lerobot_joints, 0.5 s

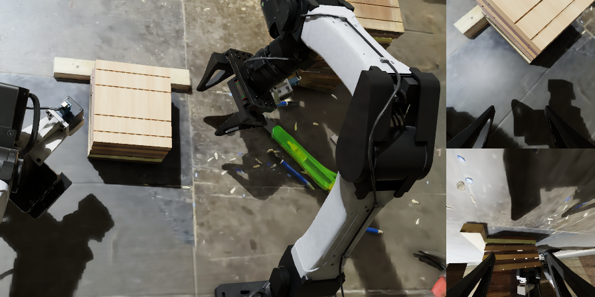R joints 1 110 78 -69 -29 75, 306 -145 67, -17 49 -85, -97 -23 6, 80. L joints -12 62 30 -35 19 31, 210 126 55, 29 -40 -87, -75 -65 5, 77. Camera -122 200 972, 35 -34 -87, -13 -94 31
{"right_j1.pos": 0.6, "right_j2.pos": 110.0, "right_j3.pos": 77.6, "right_j4.pos": -68.8, "right_j5.pos": -29.2, "right_j6.pos": 74.9, "right_grip.pos": 85, "left_j1.pos": -12.3, "left_j2.pos": 61.8, "left_j3.pos": 29.7, "left_j4.pos": -34.7, "left_j5.pos": 19.4, "left_j6.pos": 31.5, "left_grip.pos": 82}

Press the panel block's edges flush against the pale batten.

{"right_j1.pos": 11.4, "right_j2.pos": 104.7, "right_j3.pos": 63.9, "right_j4.pos": -44.5, "right_j5.pos": -22.5, "right_j6.pos": 103.1, "right_grip.pos": 84, "left_j1.pos": -10.2, "left_j2.pos": 104.1, "left_j3.pos": 61.0, "left_j4.pos": -41.1, "left_j5.pos": 35.6, "left_j6.pos": 79.0, "left_grip.pos": 82}
